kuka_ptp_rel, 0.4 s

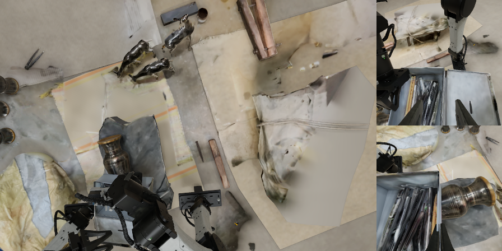R joints 38 90 106 -75 -27 -37, 234 2 219, 8 64 -77, 99 -14 -1, 2. L joints -48 73 108 -80 33 39, 103 19 316, 0 -81 -59, -98 12 -16, 41. Camera 449 -213 849, -8 -4 -100, -8 -100 4

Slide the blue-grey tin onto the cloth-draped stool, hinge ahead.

R: PTP_REL {A1 -6.42, A2 -1.69, A3 1.12, A4 -2.50, A5 -0.29, A6 0.26}
R: GRIP(0.0)
L: PTP_REL {A1 6.60, A2 -5.00, A3 0.09, A4 2.66, A5 4.31, A6 -4.60}
L: GRIP(54.7)
